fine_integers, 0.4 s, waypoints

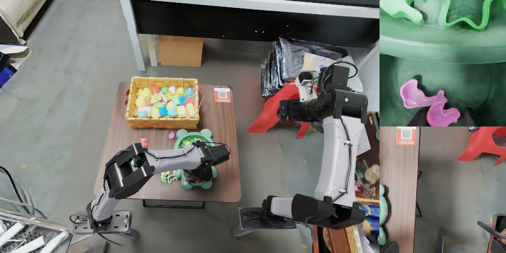R 280 -355 314, 48 0 -88, -2 -100 -1, 92. L 157 -50 23, -1 1 -100, 8 -100 -1, 39. Camera -120 9 933, 49 -3 -87, -3 -100 2
28033,-35505,31399,-30377,283,-7834,9184,15693,-4983,2257,-31304,-1285,75,3891

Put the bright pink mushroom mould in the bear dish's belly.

28024,-35502,31412,-30376,282,-7838,9200,19493,-2207,9208,-32124,1399,-2137,3834
